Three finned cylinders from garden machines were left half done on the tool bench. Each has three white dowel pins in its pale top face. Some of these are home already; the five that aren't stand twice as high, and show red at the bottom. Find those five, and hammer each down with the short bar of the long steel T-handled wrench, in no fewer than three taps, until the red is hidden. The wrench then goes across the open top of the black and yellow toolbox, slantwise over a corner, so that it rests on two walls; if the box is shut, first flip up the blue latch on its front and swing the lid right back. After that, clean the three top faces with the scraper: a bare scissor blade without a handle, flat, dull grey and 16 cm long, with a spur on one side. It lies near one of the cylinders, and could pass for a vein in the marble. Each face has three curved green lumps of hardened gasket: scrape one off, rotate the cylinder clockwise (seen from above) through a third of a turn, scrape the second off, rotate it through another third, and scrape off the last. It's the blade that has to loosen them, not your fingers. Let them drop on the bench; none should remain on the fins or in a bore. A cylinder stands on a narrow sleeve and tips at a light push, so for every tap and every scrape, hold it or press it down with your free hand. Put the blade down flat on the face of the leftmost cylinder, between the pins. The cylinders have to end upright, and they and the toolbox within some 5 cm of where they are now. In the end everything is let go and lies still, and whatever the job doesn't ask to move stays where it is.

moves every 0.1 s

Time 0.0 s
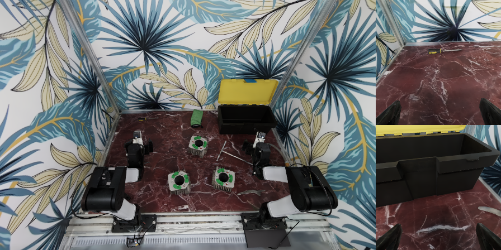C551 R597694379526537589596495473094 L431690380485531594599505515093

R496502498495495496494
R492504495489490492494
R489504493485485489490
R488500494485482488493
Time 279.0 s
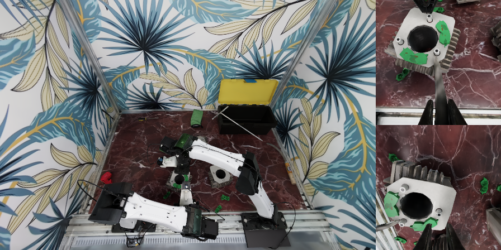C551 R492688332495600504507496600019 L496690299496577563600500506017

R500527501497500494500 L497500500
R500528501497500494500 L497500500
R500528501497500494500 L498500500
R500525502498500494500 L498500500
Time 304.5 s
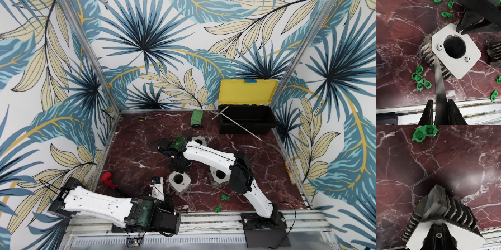C551 R489695332501600500596499472007 L477684301522578558594468507017

R501504499 L499495500500500496490
R501504499 L499494500499500494490
R501504499 L500493500499500493490
R501503499 L500492500499500492490
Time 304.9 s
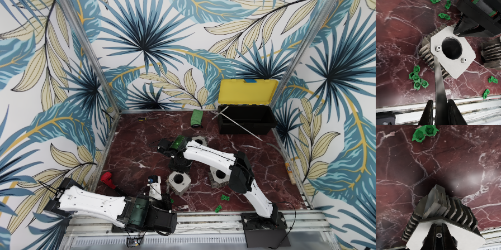C551 R489695332501600500596499472007 L476682301527577558592463507017

R501504499 L501495500500500495490
R501503499
R501504499 L502501499
R501504499 L502501499
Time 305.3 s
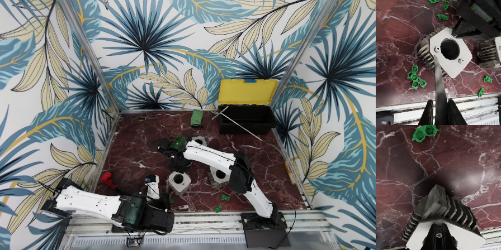C551 R489695332501600500596499472007 L475680301531576557591458508017

R501504499 L502501500
R501504499
R501504499
R501503499
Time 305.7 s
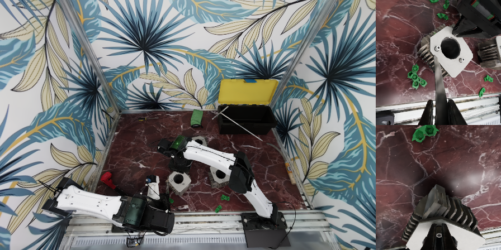C551 R489695332501600500596499472007 L475681301530577557591459507017

R501504499 L502499501
R501504499 L502499501
R501504499 L502499501
R501504499
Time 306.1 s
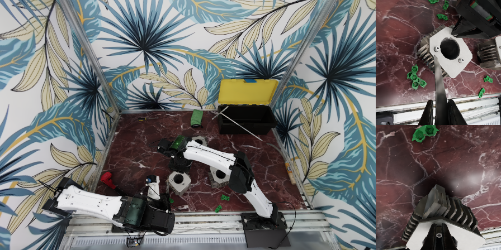C551 R489695332501600500596499472007 L476680301530576557591459507017

R501504499
R501504499
R501504499
R501504499
R501504499499500499514
